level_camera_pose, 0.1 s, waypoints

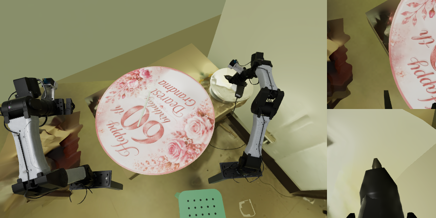R 443 925 689, -41 86 32, 67 4 74, 49. L -453 682 359, -4 88 47, 100 1 8, 95. Camera 1245, 0 89 46, 100 1 0
R611731422459586532567504574049 L387670340496588547600501508095

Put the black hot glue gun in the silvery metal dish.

R607732423456583534563502577025
